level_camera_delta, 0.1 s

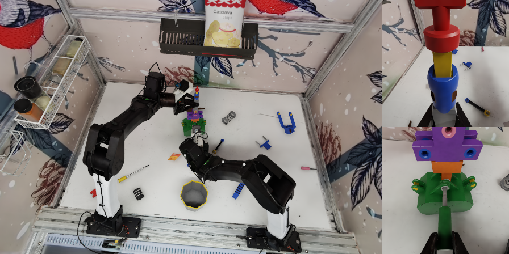R 31 855 462, -4 50 87, 100 0 5, 15. L 29 700 552, 96 26 11, 9 7 -99, 18. Camera 935, 1 85 53, 100 -1 0

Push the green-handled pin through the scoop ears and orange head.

R501500512500501500485 L504505485489506499482
